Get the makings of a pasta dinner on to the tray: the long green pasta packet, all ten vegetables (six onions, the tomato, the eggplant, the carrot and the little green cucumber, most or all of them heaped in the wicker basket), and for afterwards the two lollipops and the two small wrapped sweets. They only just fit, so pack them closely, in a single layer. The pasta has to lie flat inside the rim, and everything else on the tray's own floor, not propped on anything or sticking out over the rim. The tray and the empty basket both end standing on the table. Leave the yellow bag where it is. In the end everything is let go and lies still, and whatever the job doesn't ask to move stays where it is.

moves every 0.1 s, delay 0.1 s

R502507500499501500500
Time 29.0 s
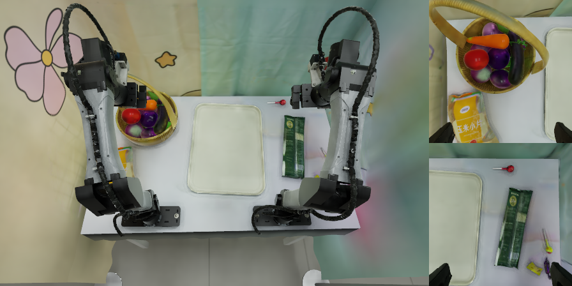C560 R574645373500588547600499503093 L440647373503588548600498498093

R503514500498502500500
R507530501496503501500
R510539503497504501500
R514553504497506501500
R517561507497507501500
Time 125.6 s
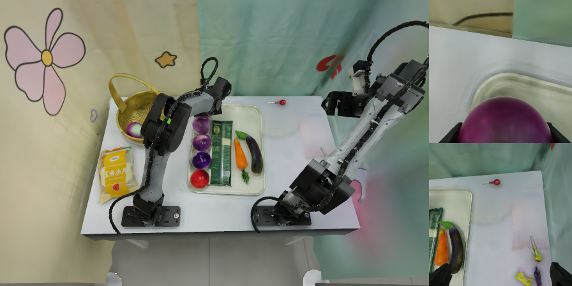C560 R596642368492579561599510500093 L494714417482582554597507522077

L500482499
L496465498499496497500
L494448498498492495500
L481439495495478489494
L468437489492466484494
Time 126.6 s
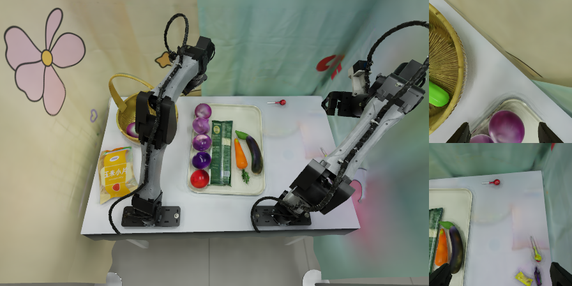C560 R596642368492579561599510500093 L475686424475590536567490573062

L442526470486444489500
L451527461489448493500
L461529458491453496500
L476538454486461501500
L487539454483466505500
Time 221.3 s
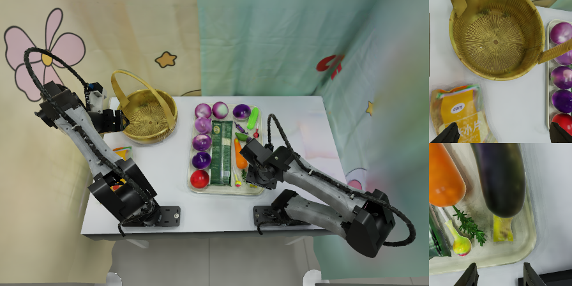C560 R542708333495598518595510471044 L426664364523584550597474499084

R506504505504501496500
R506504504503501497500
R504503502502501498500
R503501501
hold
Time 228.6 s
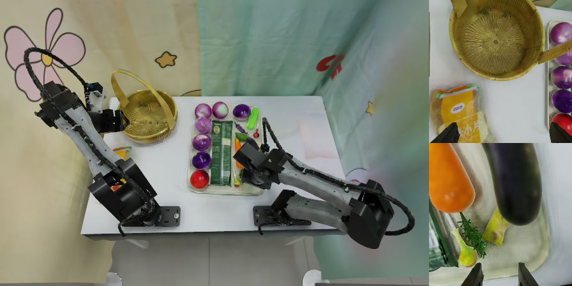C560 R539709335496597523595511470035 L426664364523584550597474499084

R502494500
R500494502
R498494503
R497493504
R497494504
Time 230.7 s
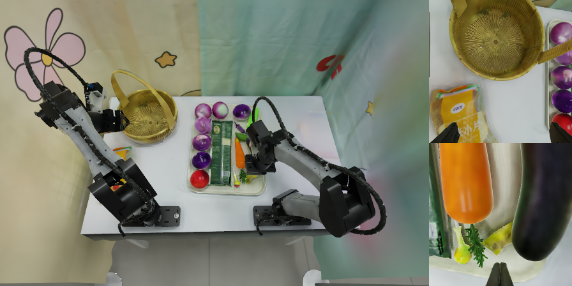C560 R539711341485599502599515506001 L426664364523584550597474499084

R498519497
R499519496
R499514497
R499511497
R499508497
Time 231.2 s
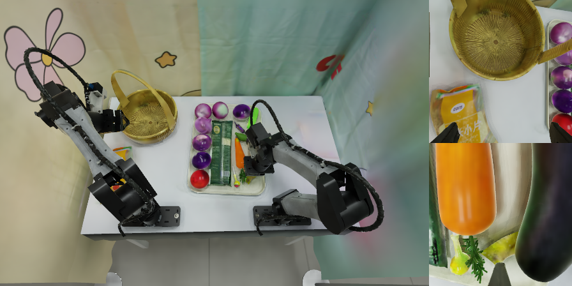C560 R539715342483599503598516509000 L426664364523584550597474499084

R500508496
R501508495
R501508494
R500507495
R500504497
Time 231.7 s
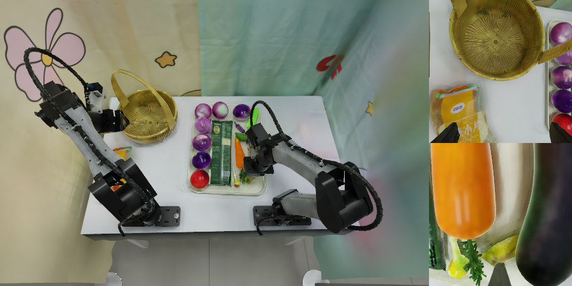C560 R539716341483599502598517509000 L426664364523584550597474499084

hold
hold
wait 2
R501502499
R501505498
R501507499
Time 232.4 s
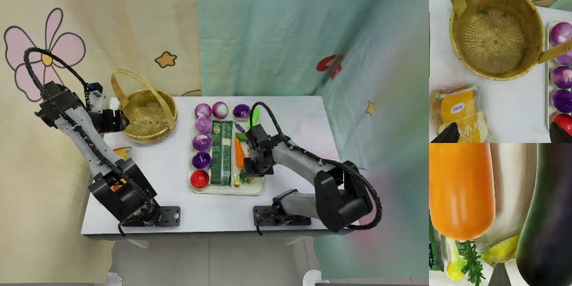C560 R539717341483598501598517509000 L426664364523584550597474499084

R500507500
R499506502
R499506502
R499504502
R499504501
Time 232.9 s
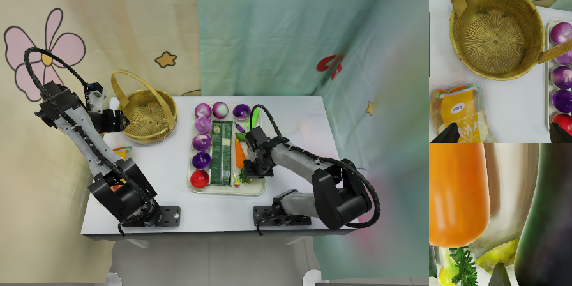C560 R539719340483599500598517508000 L426664364523584550597474499084

R500504500
R501504498
R503504494
R504504491
R505504489
R507504486
R508504483497500498500
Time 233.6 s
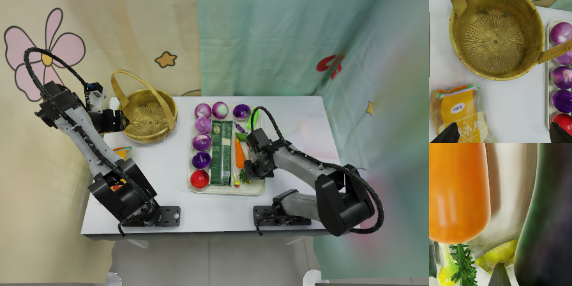C560 R539719340481598504598519509000 L426664364523584550597474499084

R508504482496500498500
R509504481495500497500
R509504481495500497500
R509503483495500497500
R508503485495501497500
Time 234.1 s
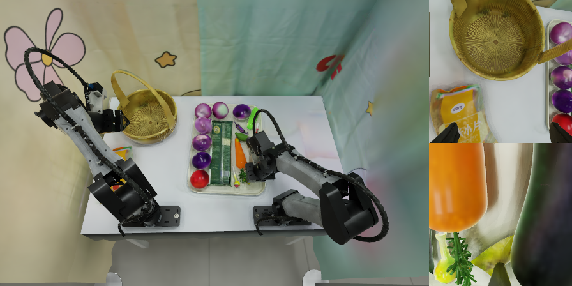C560 R540719338480598506598519510000 L426664364523584550597474499084

R507500487495501497500
R504496491496500498500
R502491496
R501488498
R499481501
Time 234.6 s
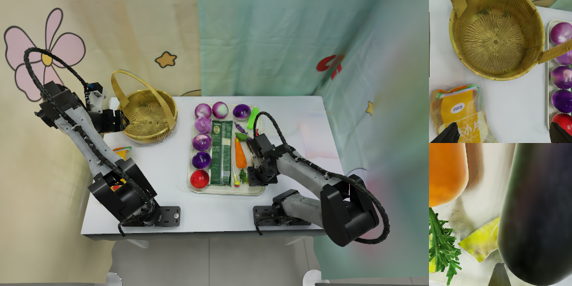C560 R542720334483599500598517508000 L426664364523584550597474499084

R498477502
R499472502
R500469500
R500476499
R501485497
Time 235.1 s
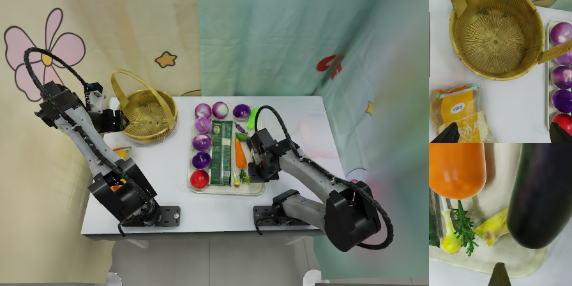C560 R541712335482598502598518509000 L426664364523584550597474499084

R502493496
R501494497
R500494500
R499494501
R499494502
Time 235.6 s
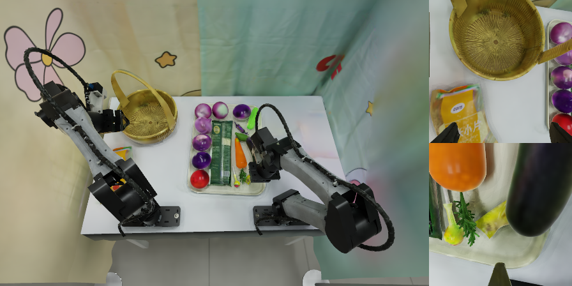C560 R542711334483599500598517508000 L426664364523584550597474499084

R498495502
R499498501
hold
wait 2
R494500512501499501500
R487500524501498502500
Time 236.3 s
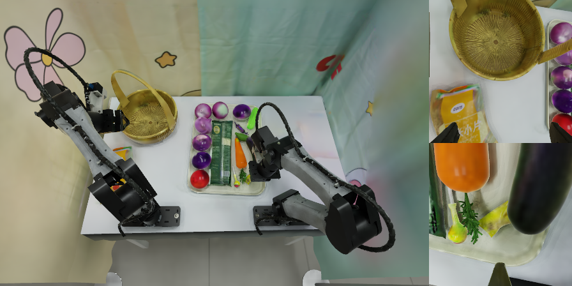C560 R542710334483598501598517509000 L426664364523584550597474499084

R482502533502496503500
R480505537503495504500
R486509526503496504500
R491508517504498504500
R495509510504499503500
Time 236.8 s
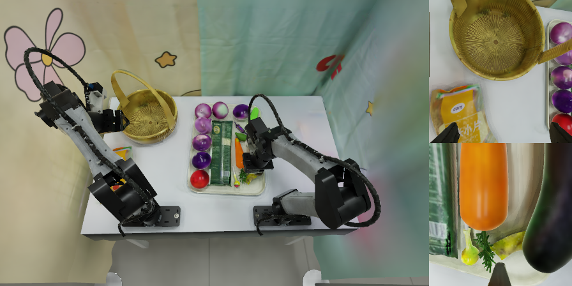C560 R537711343481598499597519512000 L426664364523584550597474499084

R498512505
R500516502
R501518499
R501518500
R501518500
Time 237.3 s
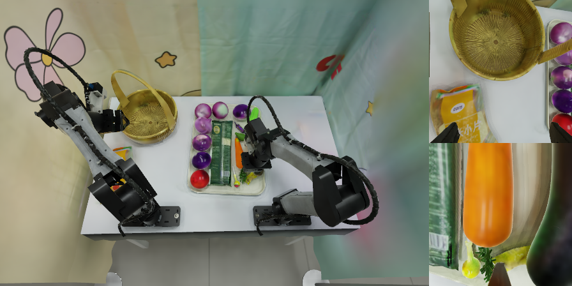C560 R536714345479598502597521514000 L426664364523584550597474499084

R501517500
R501516500
R501515500
R501515499
R502514499
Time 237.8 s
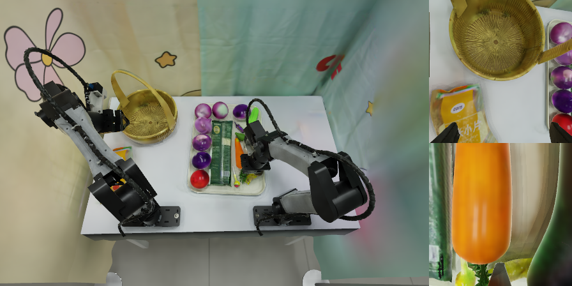C560 R535718346479598502597521514000 L426664364523584550597474499084

R502512498
R502510497
R502508494
R503508491
R504507489
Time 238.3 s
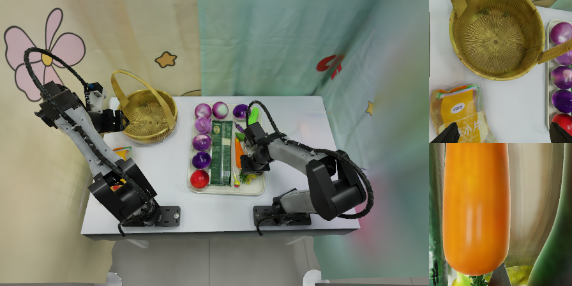C560 R536720345479598502597521514000 L426664364523584550597474499084

R504505488
R504504488
R505504486
R505505484
R505506483497500499500
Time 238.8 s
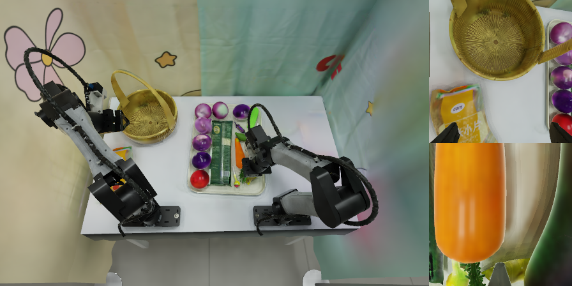C560 R537720343478597504597521514000 L426664364523584550597474499084

R505506482497500498500
R505506486497501498500
R505506488497501498500
R504503492497501498500
R504501494497501499500
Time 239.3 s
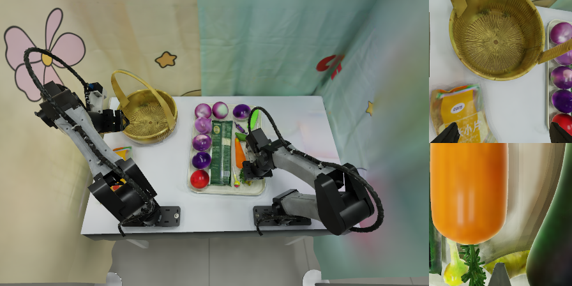C560 R537719340478598503597521515000 L426664364523584550597474499084

R504496494
R503491495
R501486497
R500482499
R501479497
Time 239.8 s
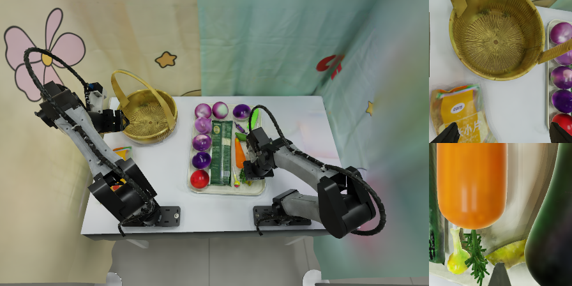C560 R537716339479598502597521514000 L426664364523584550597474499084

R502477496
R502485495
R502493494
R503500494497500498500
R502501495
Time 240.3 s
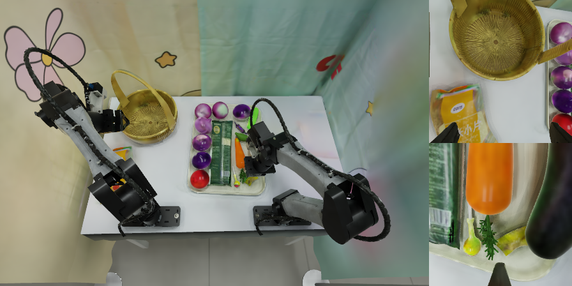C560 R537710339478598502597521514000 L426664364523584550597474499084

R501501498
hold
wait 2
R501500511500504495500
R501500521500508490500
R500501530500510486500
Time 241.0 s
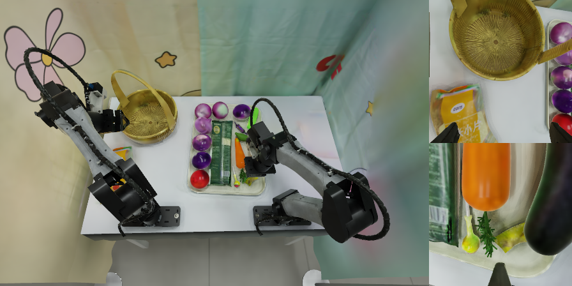C560 R537710340481598500597519512000 L426664364523584550597474499084

R501503534501512484500
R503506524502509488500
R504509515502506493500
R505511506502504496500
R504514503501502497500
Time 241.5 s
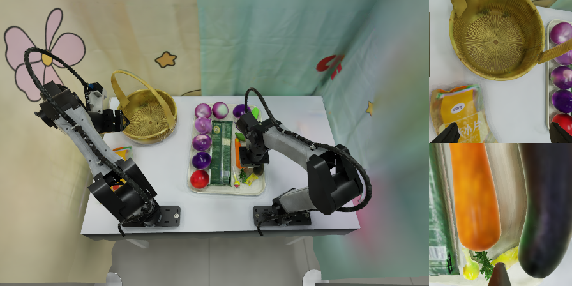C560 R537711348494600500600506503000 L426664364523584550597474499084

R504517501
R504519499
R504518499
R504517499
R503515499
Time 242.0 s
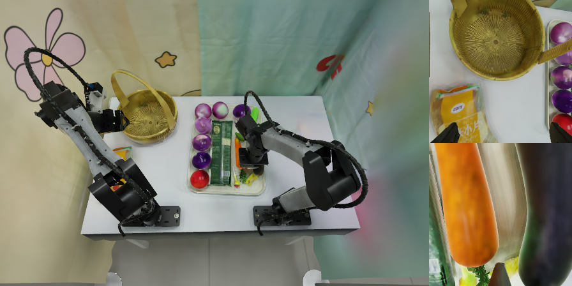C560 R537715349495600500600505502000 L426664364523584550597474499084

R504514499
R504511499
R504509499
R504508498
R505507497
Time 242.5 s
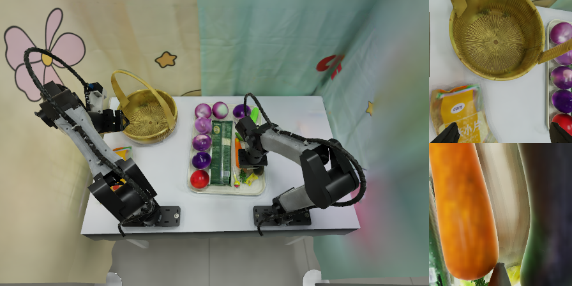C560 R537717350494600501600506501000 L426664364523584550597474499084

R505507497
R505507497
R504506497
R502504499
R501501500
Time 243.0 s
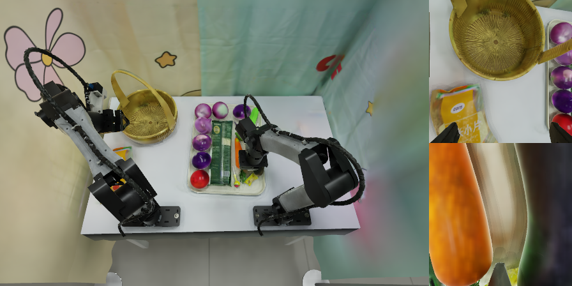C560 R538718349496600501600504501000 L426664364523584550597474499084

hold
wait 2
R500503499
R501505499
R501507499
R501507499
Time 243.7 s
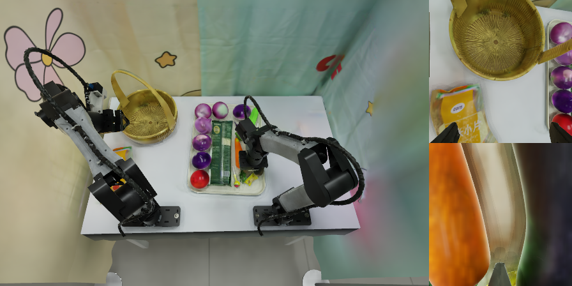C560 R538719349496600501600504501000 L426664364523584550597474499084

R500506500
R500504499
R500502498
R500501496
R499500493
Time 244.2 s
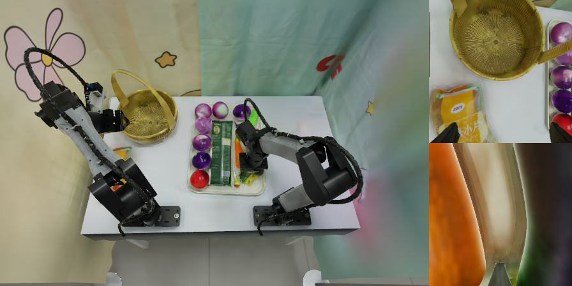C560 R539722348497600500600503501000 L426664364523584550597474499084

R498499492
R498497492
R498496493
R499497492
R499497491
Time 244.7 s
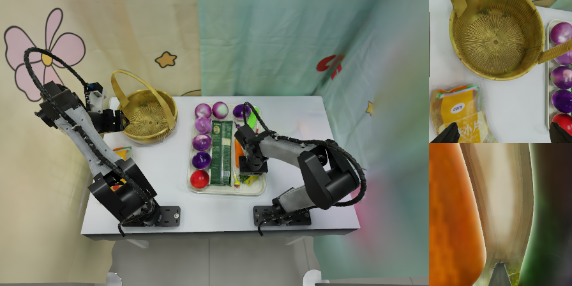C560 R538722344497600500600503502000 L426664364523584550597474499084

R500497491
R500497492
R500497494
R500498496
R500498498
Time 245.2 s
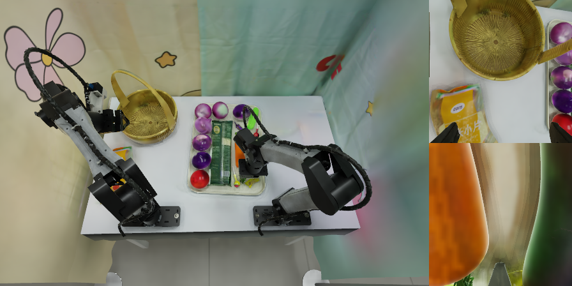C560 R538722342496600501600504502000 L426664364523584550597474499084

R501498499
R501497499
R501497499
R500498499
R501499498
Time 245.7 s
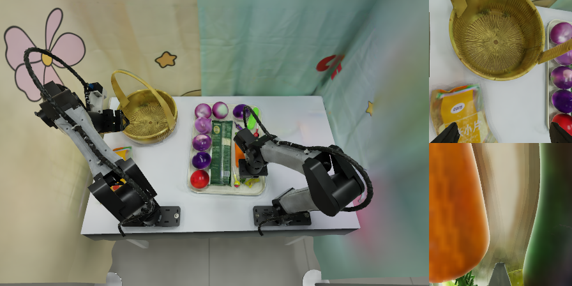C560 R538722342496600502600504501000 L426664364523584550597474499084

hold
hold
hold
hold
hold
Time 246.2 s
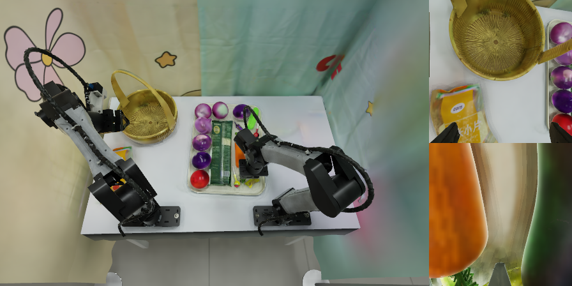C560 R538721341496600501600504501000 L426664364523584550597474499084

R500500498
R499500496
R499500495
R500500495
R500500496
R500500496
R500498498
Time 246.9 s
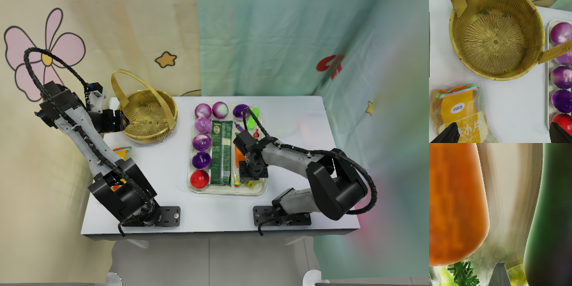C560 R538721340496600502600504502000 L426664364523584550597474499084

R501497499
R501492501
R501489502
R501482502
R500477503
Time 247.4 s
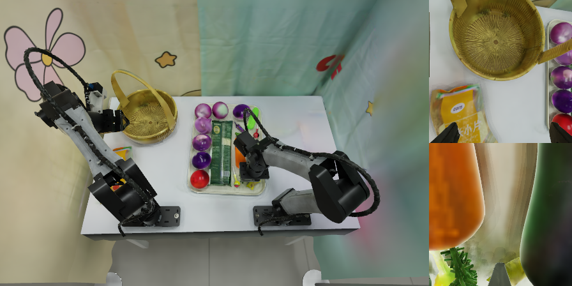C560 R538720338497600500600503502000 L426664364523584550597474499084

R501471501
R503469498
R504469497
R505471496
R504480497
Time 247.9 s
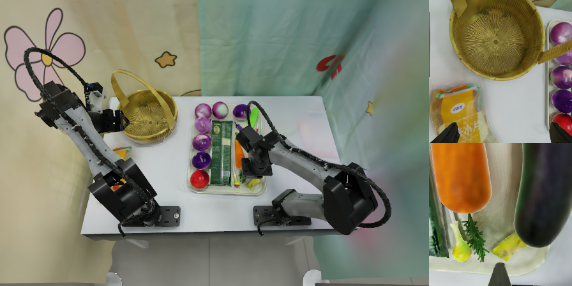C560 R539710338495600502600505502000 L426664364523584550597474499084

R503488499
R501494500
R499495503
R498495505
R498495506
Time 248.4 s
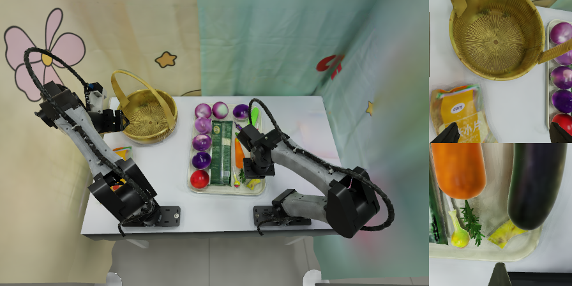C560 R540707336497600500600503502000 L426664364523584550597474499084

R498496505
R499498503
hold
hold
hold
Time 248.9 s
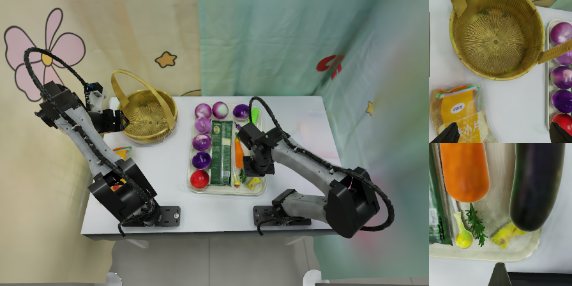C560 R539706337496600501600504502000 L426664364523584550597474499084

hold
hold
R500491501500500500513
R501481502500500500513
R509473509500501500531
R517470513499501500522
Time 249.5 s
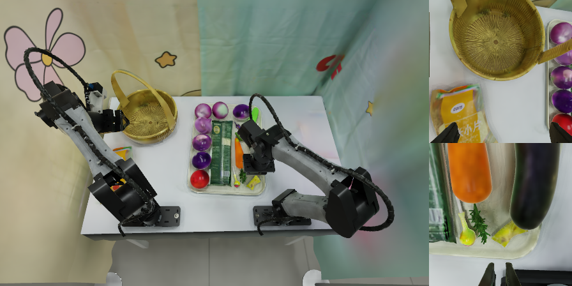C560 R539702339495600503600505501017 L426664364523584550597474499084

R526474514499500500534
R528477514499498500523
R529480512501497502534
R528480513502496503523
R528479513505495505527
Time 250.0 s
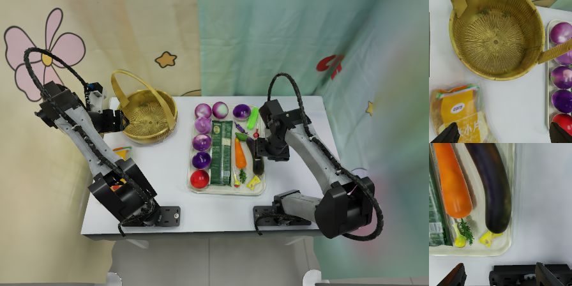C560 R551691348495600506600505494072 L426664364523584550597474499084

R527478514507494506516
R533474517512494508508
R538468522516494509500
R544461526522494511500
R545457530526493511500
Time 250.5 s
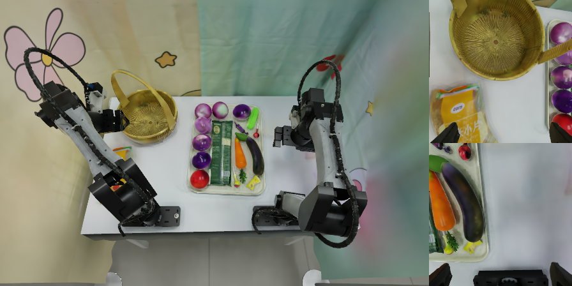C560 R569681355490598519599512489093 L426664364523584550597474499084

R539461529526491511500
R531465528525490510500
R517473523521489509500
R509477519518490508500
R498485514513491506500
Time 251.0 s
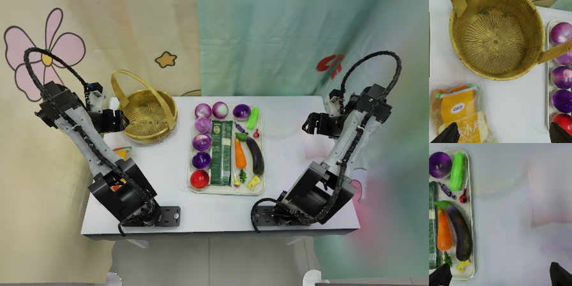C560 R589668363483588544597523493093 L426664364523584550597474499084

R493490510509493505500
R491494507506495504500
R492495505505497503500
R493496505504498503500
R494496505504498503500
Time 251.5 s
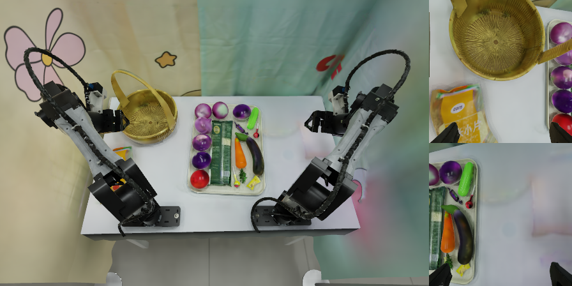C560 R589665364478585548597525499093 L426664364523584550597474499084

R495496504503498503500
R497497503503499502500
R498498502
hold
hold
